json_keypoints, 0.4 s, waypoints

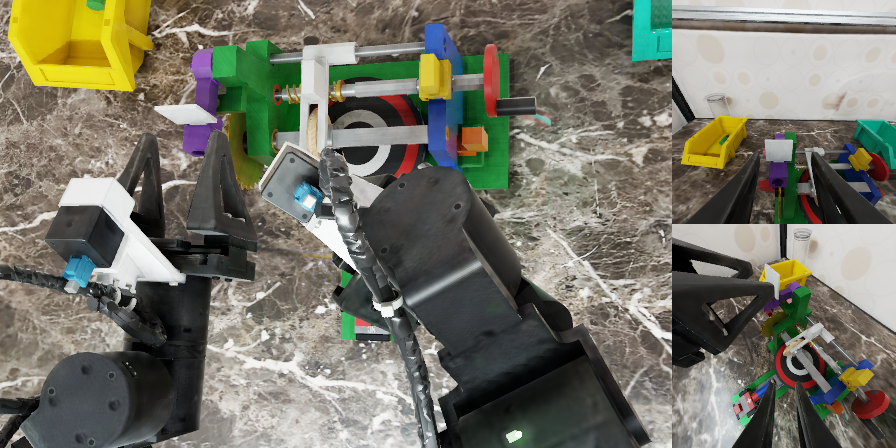R 351 -30 177, 46 68 -58, 83 -56 0, 22. L 383 89 210, 100 -1 -7, -1 -100 2, 54. Camera 299 -189 692, 7 32 -95, 3 -95 -32
{"right": {"points": [295.9, -111.5, 245.8, 333.3, -18.4, 176.8, 367.9, -41.6, 176.8]}, "left": {"points": [263.5, 90.3, 219.2, 382.7, 52.1, 211.2, 383.5, 125.7, 209.8]}}

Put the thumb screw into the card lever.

{"right": {"points": [295.8, -111.5, 246.0, 332.9, -18.2, 177.0, 367.9, -41.6, 177.0]}, "left": {"points": [285.2, 112.5, 275.5, 401.9, 73.8, 249.9, 403.7, 147.8, 253.5]}}
